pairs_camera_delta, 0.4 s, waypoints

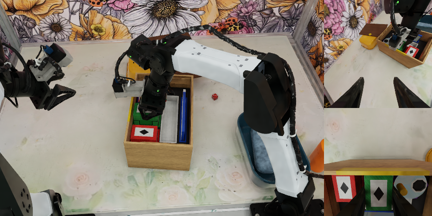R -44 7 874, -28 59 75, 7 -77 63, 48. L -244 -59 752, 58 -6 81, 58 74 -36, 60. Camera 813, 0 -61 -79

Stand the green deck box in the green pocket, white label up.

R: position x=-5 y=+9 z=+3 rotation rx=+1.6 ry=-1.3 rz=+0.4 grip=-43 | L: position x=+0 y=+0 z=+0 rotation rx=-0.1 ry=+0.0 rz=+0.0 grip=+1
